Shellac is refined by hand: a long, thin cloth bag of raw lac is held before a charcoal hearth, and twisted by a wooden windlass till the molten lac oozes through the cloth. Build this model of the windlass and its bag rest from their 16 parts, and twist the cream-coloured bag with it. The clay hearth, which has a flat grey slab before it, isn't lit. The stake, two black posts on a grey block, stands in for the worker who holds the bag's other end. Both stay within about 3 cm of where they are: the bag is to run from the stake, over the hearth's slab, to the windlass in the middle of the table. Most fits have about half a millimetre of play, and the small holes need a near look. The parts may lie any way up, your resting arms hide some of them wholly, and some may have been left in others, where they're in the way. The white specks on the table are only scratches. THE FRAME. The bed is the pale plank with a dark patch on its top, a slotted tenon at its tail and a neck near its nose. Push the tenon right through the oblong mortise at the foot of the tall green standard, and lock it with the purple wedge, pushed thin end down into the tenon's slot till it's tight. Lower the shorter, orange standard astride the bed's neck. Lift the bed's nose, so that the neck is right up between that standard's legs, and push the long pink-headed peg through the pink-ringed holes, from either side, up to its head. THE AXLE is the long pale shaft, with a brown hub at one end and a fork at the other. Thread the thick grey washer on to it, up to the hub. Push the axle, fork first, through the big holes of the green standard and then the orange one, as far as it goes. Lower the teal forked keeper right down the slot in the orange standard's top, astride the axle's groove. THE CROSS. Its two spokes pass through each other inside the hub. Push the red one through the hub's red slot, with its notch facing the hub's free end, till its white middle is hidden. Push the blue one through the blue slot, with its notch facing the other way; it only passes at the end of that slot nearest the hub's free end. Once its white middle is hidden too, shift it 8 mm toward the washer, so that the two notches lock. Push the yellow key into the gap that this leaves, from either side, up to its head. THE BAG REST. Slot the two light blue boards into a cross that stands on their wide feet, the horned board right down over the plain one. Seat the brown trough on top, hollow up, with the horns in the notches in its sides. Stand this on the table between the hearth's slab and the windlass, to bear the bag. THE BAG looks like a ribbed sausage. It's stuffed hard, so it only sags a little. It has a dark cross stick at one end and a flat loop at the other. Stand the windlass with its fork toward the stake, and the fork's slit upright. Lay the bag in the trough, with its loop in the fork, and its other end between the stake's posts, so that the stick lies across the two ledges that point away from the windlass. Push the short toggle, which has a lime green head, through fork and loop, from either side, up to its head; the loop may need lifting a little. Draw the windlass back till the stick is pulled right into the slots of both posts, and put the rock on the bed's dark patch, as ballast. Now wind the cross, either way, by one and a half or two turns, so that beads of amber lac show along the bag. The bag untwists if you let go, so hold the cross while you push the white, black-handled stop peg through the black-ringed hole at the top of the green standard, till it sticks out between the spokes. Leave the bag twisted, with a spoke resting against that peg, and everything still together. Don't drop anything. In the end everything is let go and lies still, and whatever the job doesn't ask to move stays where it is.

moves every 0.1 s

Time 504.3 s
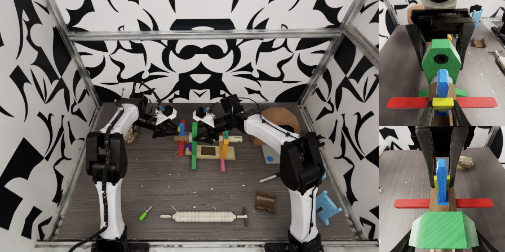C551 R504679385414551503504500600064 L488677383591542496495501400021

L498514501
L498508500
L498506500
L498506500
L498506500
L498506500
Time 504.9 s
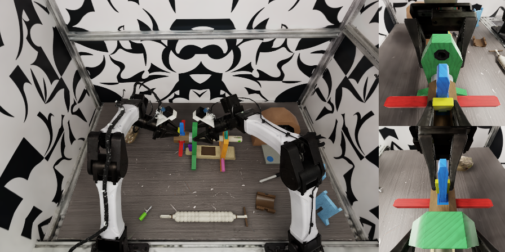C551 R504679385414551503504500600064 L488678384591542496495501400021

L499505500
L499505500
L499505500
L499504500
